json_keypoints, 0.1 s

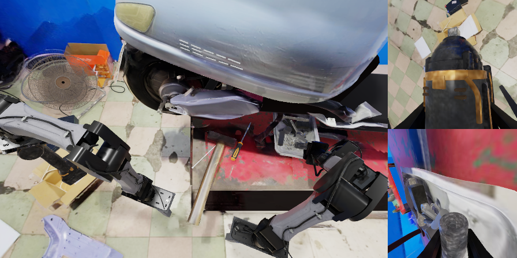R 439 -372 28, 71 13 -69, -68 -11 -72, 32. L -15 598 259, -5 47 -88, 74 -58 -35, 65. Camera -83 -2 812, 48 17 -86, 34 -94 0
{"right": {"points": [353.6, -387.7, 111.1, 456.5, -369.0, 46.9, 421.3, -374.7, 9.5]}, "left": {"points": [-9.4, 541.4, 364.7, 16.4, 573.9, 244.4, -46.4, 622.8, 274.2]}}

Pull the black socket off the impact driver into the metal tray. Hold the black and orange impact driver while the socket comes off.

{"right": {"points": [353.6, -387.7, 111.2, 445.9, -370.8, 35.7, 432.2, -373.0, 21.2]}, "left": {"points": [-14.7, 563.2, 369.7, 1.6, 620.1, 263.1, -32.6, 642.9, 279.1]}}
